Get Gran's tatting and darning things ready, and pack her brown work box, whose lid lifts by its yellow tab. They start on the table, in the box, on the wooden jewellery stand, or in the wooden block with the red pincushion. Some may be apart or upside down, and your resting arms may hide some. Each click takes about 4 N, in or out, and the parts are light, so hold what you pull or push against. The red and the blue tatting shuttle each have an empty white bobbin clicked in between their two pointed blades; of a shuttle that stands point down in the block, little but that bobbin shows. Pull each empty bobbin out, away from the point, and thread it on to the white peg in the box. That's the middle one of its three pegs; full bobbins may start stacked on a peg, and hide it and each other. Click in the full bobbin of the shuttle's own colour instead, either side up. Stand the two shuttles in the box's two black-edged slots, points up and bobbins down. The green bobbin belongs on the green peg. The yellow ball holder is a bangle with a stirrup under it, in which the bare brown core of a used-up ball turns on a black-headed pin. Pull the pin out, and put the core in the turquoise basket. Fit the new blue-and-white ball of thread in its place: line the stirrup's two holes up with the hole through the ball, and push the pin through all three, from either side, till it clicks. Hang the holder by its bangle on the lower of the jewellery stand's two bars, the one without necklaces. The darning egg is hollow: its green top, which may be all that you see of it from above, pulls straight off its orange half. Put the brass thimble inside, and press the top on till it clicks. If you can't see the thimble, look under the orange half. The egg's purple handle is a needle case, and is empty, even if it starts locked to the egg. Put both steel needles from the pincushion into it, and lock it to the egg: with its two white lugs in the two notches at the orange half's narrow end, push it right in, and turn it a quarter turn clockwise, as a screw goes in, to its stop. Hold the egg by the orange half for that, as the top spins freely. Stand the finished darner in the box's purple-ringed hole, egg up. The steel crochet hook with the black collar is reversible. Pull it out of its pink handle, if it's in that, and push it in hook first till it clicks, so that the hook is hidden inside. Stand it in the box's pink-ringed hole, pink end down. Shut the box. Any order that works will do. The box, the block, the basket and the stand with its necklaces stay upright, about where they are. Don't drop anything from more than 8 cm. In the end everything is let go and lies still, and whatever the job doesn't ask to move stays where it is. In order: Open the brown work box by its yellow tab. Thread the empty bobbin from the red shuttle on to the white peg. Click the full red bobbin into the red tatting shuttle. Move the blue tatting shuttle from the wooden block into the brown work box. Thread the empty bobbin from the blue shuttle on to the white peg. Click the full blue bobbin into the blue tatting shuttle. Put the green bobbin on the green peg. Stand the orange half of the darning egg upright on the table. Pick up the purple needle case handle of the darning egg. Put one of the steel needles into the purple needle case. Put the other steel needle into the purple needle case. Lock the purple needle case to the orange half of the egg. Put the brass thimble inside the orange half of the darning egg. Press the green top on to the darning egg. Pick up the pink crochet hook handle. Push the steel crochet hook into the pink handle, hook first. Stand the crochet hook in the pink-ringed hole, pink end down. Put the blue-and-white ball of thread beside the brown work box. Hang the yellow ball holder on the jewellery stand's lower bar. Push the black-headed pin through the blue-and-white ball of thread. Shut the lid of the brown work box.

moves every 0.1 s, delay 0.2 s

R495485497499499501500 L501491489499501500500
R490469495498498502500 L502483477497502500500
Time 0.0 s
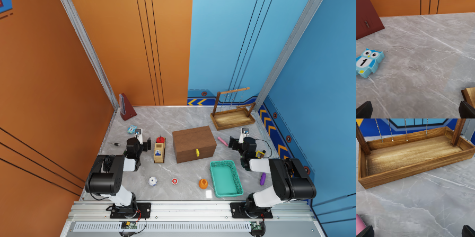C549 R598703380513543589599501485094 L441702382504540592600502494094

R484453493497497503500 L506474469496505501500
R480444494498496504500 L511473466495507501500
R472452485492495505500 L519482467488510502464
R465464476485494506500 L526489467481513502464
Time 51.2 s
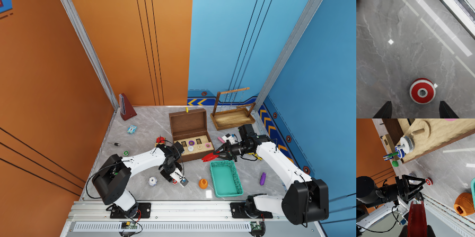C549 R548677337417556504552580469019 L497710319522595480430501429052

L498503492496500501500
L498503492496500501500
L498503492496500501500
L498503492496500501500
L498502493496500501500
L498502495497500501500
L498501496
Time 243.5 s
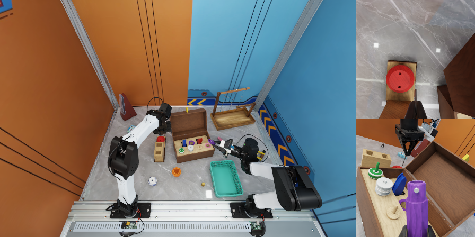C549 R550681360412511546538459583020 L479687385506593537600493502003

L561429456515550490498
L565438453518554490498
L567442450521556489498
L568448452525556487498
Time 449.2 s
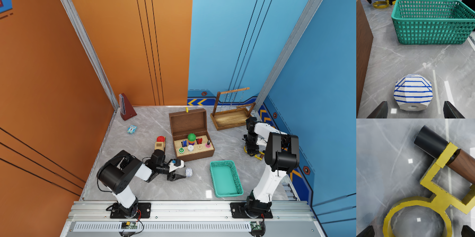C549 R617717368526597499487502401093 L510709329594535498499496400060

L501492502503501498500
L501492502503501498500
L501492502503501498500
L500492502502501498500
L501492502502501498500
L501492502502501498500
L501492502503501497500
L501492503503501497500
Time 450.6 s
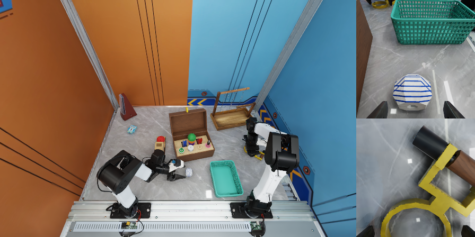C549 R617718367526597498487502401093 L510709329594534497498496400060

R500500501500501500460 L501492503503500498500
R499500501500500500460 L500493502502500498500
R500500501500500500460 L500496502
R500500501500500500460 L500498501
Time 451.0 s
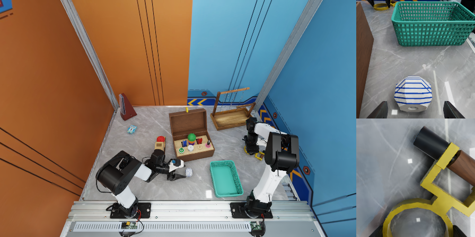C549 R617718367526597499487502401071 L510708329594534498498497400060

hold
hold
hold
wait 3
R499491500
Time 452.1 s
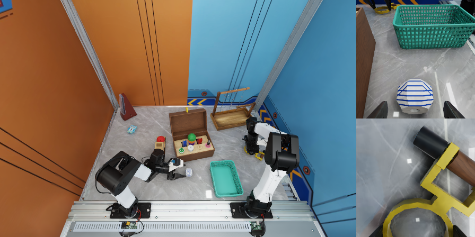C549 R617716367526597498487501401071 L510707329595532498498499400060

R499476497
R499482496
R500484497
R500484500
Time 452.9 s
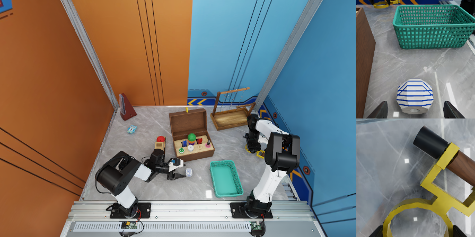C549 R617712367525597495487498401071 L510707329595532498498499400060

R500485501504500500490
R501485501504501500490
R500485501504500499490
R500485501504500499490
R500485501504500500490
R500485501504501500490
R500485501504500499490
R500485501504500499490
R500485501504500500490
R500485501504500500490
R500485501504500499490
R500485501504500499490
R500485501504500500490
R500485501504501500490
R500485501504500500490
R500485501504500499490
R500485502504500499490
R500485501504500500490
R500485501504500500490
R500485501504500499490
R500485501504500499490
R500485501504500499490
R500485501504501500490
R500485501504501500490
R500487501503500500490
R499490500
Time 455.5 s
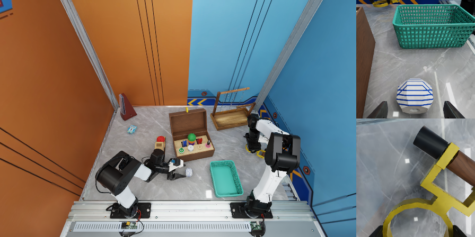C549 R617711367525597496487499401071 L510707329595533498498498400060

R499491500
R499491501
R497476500502498500490 L500484499505502501500
R494461500502497501490 L501468497510504501500
R481454497502487505490 L501452498518506502500
R469454493502476508490 L501444500524507503500
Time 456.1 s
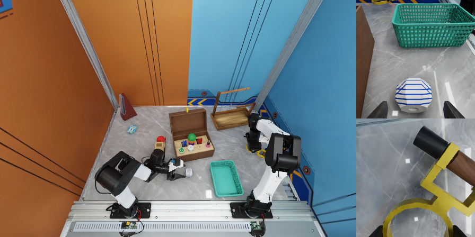C549 R617709367525597496487499401071 L510706329594533497498499400061

R452459485500463513490 L499445498532509507480
R441462483499454515490 L496448494538511511480
R434463480499447517490 L494453492545514515488
R430462479500442518490 L493457491549516517500
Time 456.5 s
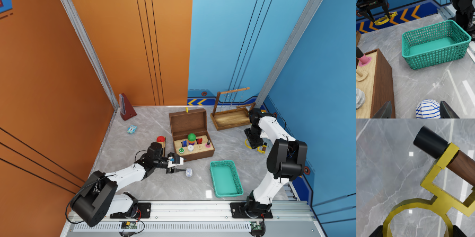C549 R609695366519598504508503400071 L511686330595532501492528404047

R429461477502440519490 L492471491548517517500
R428459478504438519490 L491482491545517518500
R428458478507438520490 L492500493539515516500
R428459476508438520490 L494510494535514514500
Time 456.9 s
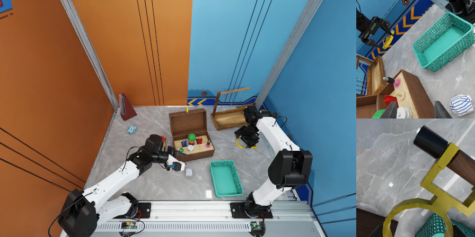C549 R590685360499600509558508419071 L510670329591541505474567431041

R430462473510438521490 L502515496526510510500
R430464470511439521490 L510515498519507506500
R431468465513439523490 L511513500511504503500
R431471462514440524490 L510508503507501502500
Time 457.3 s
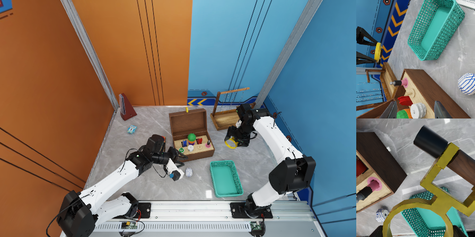C549 R572675354477597506591524465071 L510672327587550507457580458041

R434478455516441526490 L506500505506499500500
R435486448517441527490 L504496503505499499500
R444499443515447527490 L502496502504500499500
R451507445515453526490 L501497501503500500500
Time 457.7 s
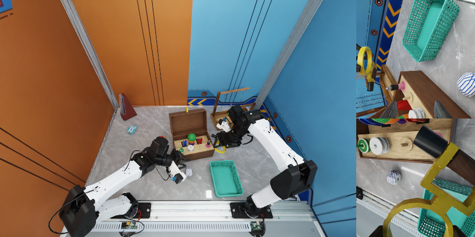C549 R555670345460592498590540516071 L513676327585552507454581463041

R463515452513465524490 L501497500
R471518457512473521490 L501497500
R477518463511480519490 L501497500
R479517468510484518490 L501497500
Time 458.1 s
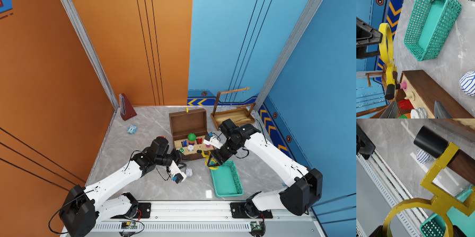C549 R543677324448583481561552560071 L513676327585551508454581464041

R482507482508489515490 L501497499
R484498494506493513490 L501497499
R485491502504496511490 L501497499
R488491501503496509490 L500497500
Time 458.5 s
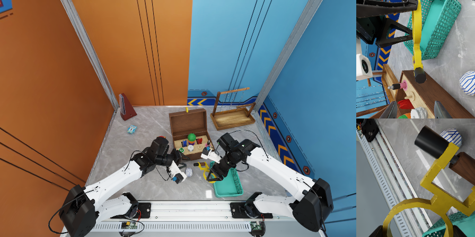C549 R541685314444580478548553570071 L513676327585552508454581464041

R490492498501496508490 L501497500
R491493497501496508490 L501497500
R491493497501497508490 L500496500
R491493497501497507490 L501496500
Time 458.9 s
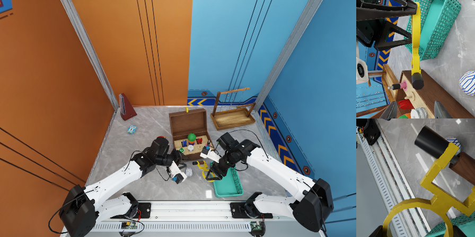C549 R539685315442579480546552572071 L513676327585552508454581465041

R491493497500497507490 L501497500
R492493496500497507490 L501497500
R492493497500497507490 L501497500
R492493496500497507490 L501497500
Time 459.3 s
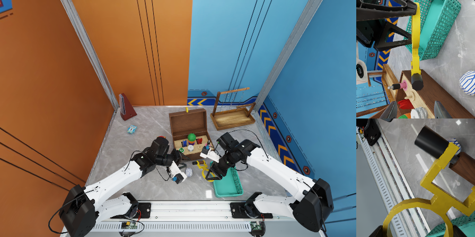C549 R539685316442579480546552572071 L513676327585552508454581465041

R492493497500497507490 L501496500
R492493496500497507490 L500497500
R492493496500497507490 L500496500
R492493496500497507490 L500497500
R492493496500497507490 L500496500
R492493496500497507490 L500496500
R493494497500497506490 L500496500
R495495498501498504490 L500496500
R497497498501498503490 L500497500
R498498499 L500497500
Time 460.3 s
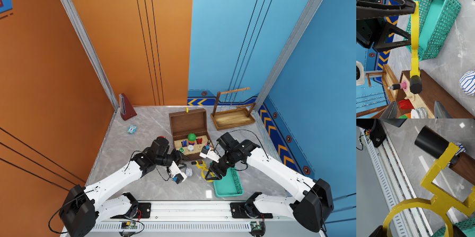C549 R538684315439577479543554572071 L513676327585552508454581465041

R498499499 L500497500
L500497500
L500497500
L500497500
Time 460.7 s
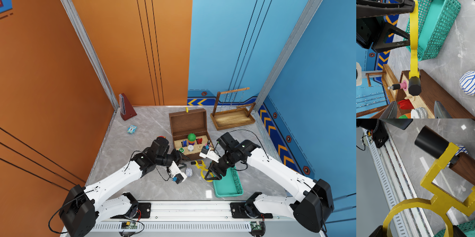C549 R537683315438576479541554573071 L513676327585552508454581465041

L500497500
L500497500
L501498500
hold
hold
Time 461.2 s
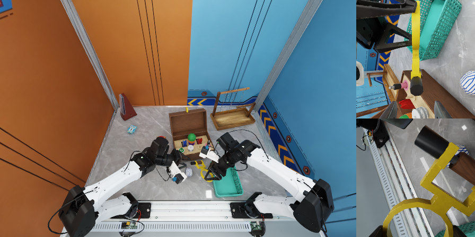C549 R537683315438575479541554573071 L513675327585551509454582465041

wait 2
L507503501
L513507502
L519512504
L520515506
L520516507498497499500
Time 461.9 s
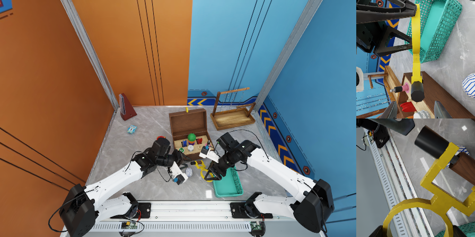C549 R537683315438575479540554574071 L515676326585551508454582467041

L520515507499497499500
L514512506499497499500
L507510505498497500500
L501506504498497500500
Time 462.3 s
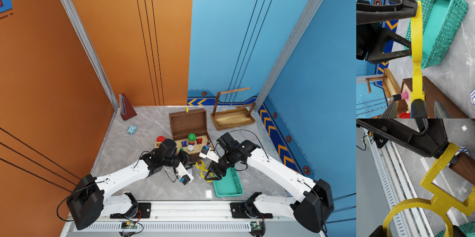C549 R537683315438575479540554574071 L522680327585551508454582467041

L500506502
L499507501
L499508501
L499508500
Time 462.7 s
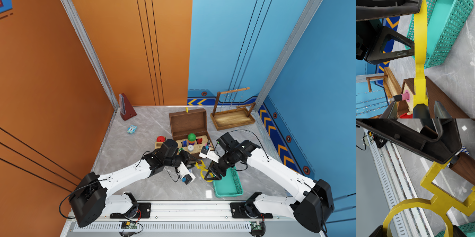C549 R537683315438575479540554574071 L523680328586551509455583467041

L499507500
L499508500
L499508500
L499508500
L499508500
L499508500
L499508500
L499508499
L499506499
L499503500
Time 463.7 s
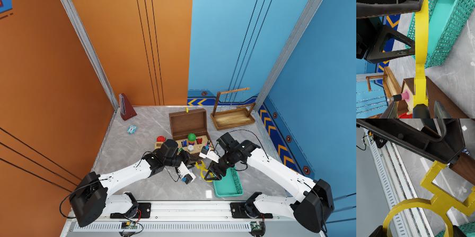C549 R537683315438575479540554574071 L523680328586551509455582466041

hold
hold
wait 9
L500500499500501500460
L500500499500501500460
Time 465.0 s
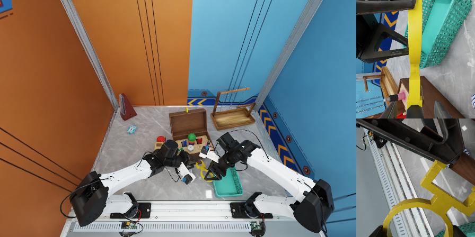C549 R537683315438575479540554574071 L523682328585552509454582465041

L500500499500501500482
L500500499500501500485
L500501498500501500485
L500501498500501500485
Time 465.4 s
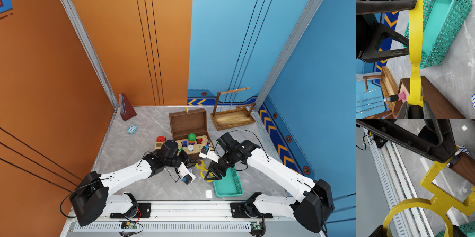C549 R537683315438575479540554574071 L523681328585551509455582465016

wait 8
R500500500500500500519
R500500500500500500519
R500500500500500500517
hold
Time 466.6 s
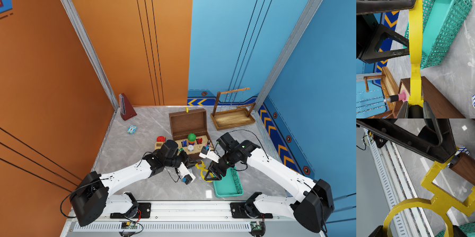C549 R537683315438575478541554573080 L523682328585551509454582465016

R503498502500501500500 L501498501
R505496503 L501498501
R514485505 L493494507499499499490
R521475507 L485490512498498499490
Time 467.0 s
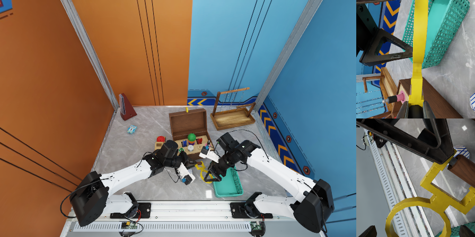C549 R537683315438575479540554574089 L523682328585552508454582465016

R515469513504500503500 L465479525496496498490
R504472514508498506500 L450466534494495497490
R487479518515496512500 L441452538494496495490
R473481525521496517500 L439449533492499495490
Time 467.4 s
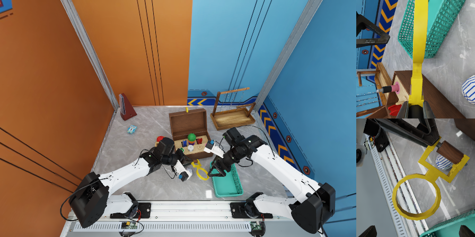C549 R541676319435575484541552575089 L515682333584553510455579458016

R463477535530496523500 L442450524485498494490
R458476539535496526500 L445454518477497492490
R461474541538496527460 L477459495480500490490
R464469542540496528460 L507461475485503488490
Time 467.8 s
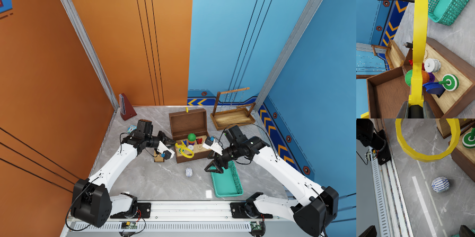C549 R535672325425566494529541587089 L494666351585549518465579449016

R472465538543495528469 L531470460487503487490
R478462534546495528489 L536473463486498488490
R487459525549493528494 L532479472486494489490
R495456518551493527500 L529482483487491490490
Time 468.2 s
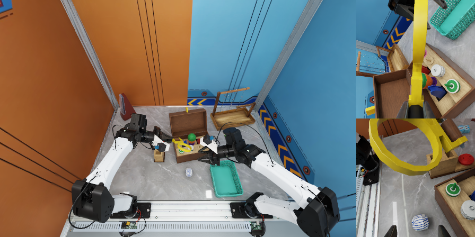C549 R525669335412546509518515597042 L495656347590543510472574439016

R504455510552493525500 L519486495490490493490
R510454503553492524500 L510488503494491495490
R513457498549493520500 L503489508498492497490
R515461495545494518500 L500491507500494498490
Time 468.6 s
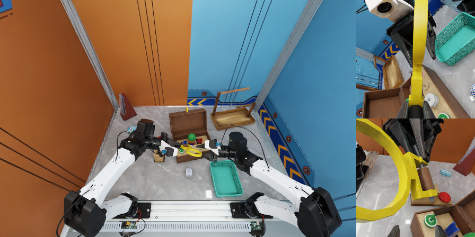C549 R523664339404522515511483598039 L504654339593537506478568430016

R509468493536495514500 L499493505501495499490
R503475493529496510500 L498493504502496499490
R492481498519498507500 L498494503502497500490
R485487503512500505500 L498494502502497500490
